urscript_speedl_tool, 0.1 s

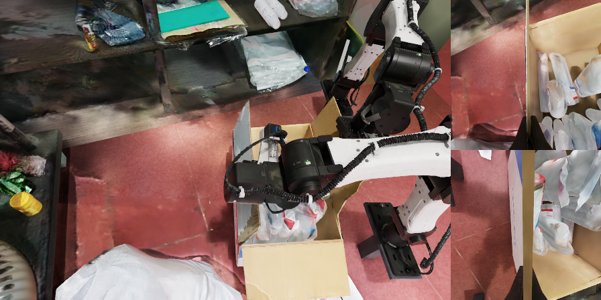R 325 535 385, -21 96 -19, -98 -21 -2, 3. L 87 524 315, -19 75 64, 97 24 0, 4. Camera 858, 4 81 58, 100 -5 0

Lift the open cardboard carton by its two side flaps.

speedl(in_tool([-0.050, 0.022, -0.008, -0.02, -0.08, -0.08]), a=5) # right
rq_move(255) # right
speedl(in_tool([0.028, -0.017, 0.028, 0.06, 0.02, -0.04]), a=5) # left
rq_move(255) # left
